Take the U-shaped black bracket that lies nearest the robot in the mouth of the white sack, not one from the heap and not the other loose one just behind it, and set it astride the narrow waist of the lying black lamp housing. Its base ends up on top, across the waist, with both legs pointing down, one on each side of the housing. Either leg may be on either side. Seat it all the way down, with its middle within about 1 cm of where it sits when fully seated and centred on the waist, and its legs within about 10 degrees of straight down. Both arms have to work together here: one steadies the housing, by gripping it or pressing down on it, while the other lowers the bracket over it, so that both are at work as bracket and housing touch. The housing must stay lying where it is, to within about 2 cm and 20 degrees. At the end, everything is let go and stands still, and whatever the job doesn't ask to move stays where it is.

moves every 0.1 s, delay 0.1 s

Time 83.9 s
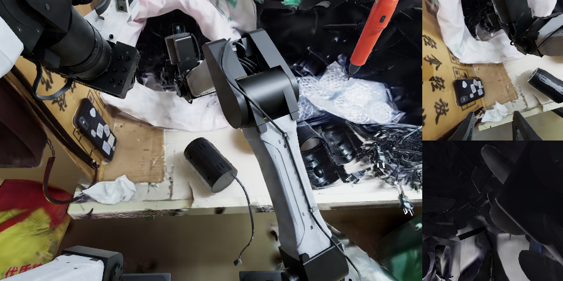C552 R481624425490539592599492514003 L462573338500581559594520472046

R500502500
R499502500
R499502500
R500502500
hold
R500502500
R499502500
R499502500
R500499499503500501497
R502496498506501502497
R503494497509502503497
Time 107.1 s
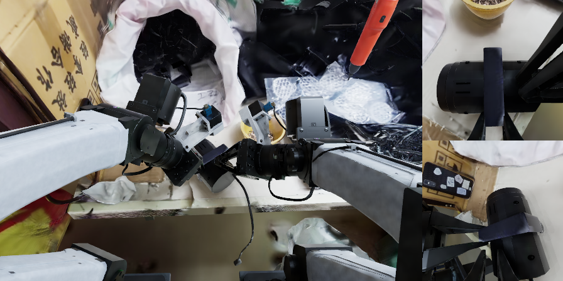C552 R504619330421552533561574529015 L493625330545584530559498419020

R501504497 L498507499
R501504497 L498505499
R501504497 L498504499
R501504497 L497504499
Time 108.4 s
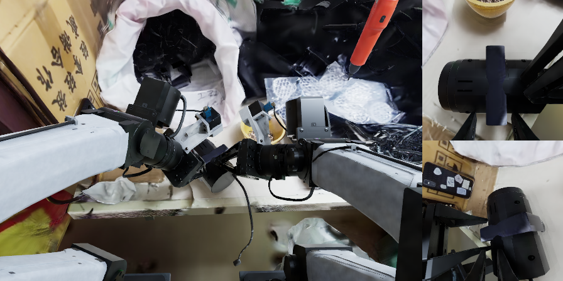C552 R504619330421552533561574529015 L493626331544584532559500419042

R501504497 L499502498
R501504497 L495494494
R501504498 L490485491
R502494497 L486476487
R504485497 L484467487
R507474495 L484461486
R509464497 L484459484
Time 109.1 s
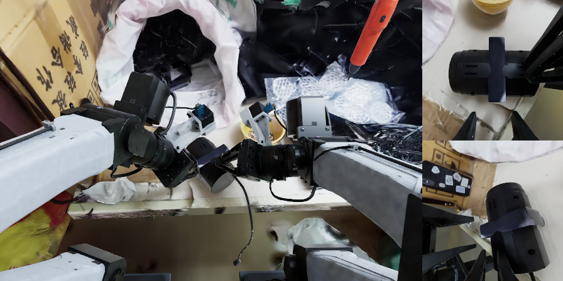C552 R505619327423556530562575522015 L487619328542584534561502421042

R510457500505499501500 L486463481497503499500
R510451503508498502500 L489467479496504498500
R505460504509497502500 L495479482496504498500
R499468504509496503500 L500487485496504498500
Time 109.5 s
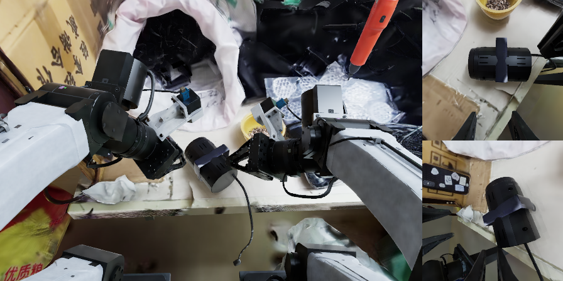C552 R510612326425559530566574517015 L482610326541585534561503421042

R495475505510495504500 L503492489497503497500
R495475509511496505500 L504491493498502497500
R495474512512497505500 L504489496500502497500
R495473513513497505500 L504489497500502497500
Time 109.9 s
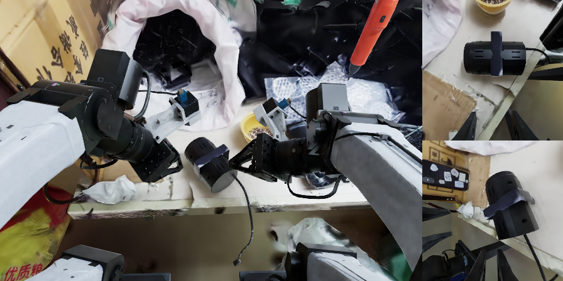C552 R510612324425560527565574517015 L482610324541586531560500420042

R495475513512497504500 L504490498501502497500
R496481510510498503500 L502493498
R498490507506499502500 L501497499
R499496503
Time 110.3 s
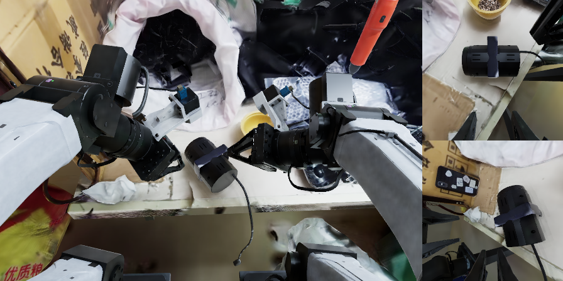C552 R509606327422554531562574526015 L483608323544584531558499419042

hold
hold
hold
hold
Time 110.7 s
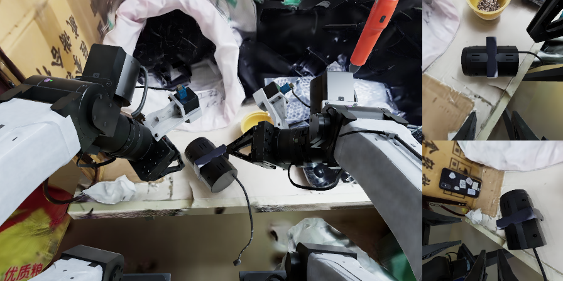C552 R509605327422554532562574527015 L483607323544584531558499419042

R501502500
R501502500
hold
hold
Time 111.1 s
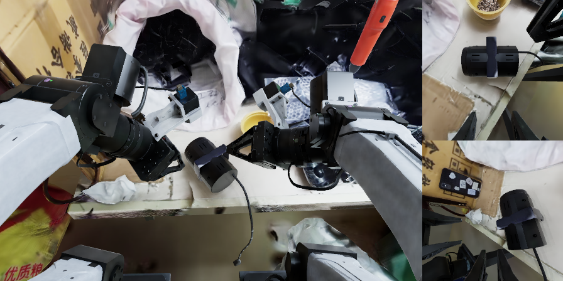C552 R509605327422554532562574527015 L483607323544584531558499419042

hold
hold
hold
hold
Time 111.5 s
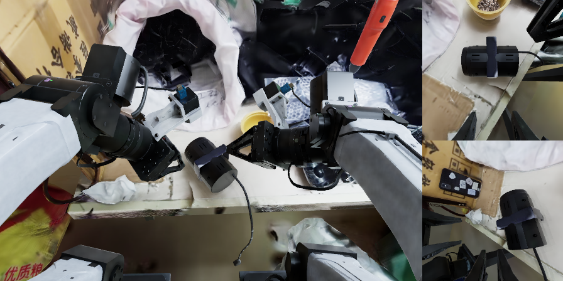C552 R509605327422554532562574527015 L483608323544584531558499419042

hold
hold
hold
hold
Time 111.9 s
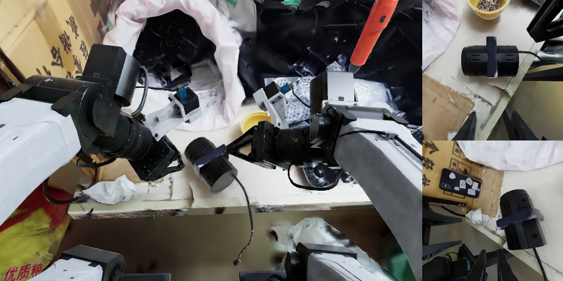C552 R509605327422554532562574527015 L483608323544584531558499419042

done
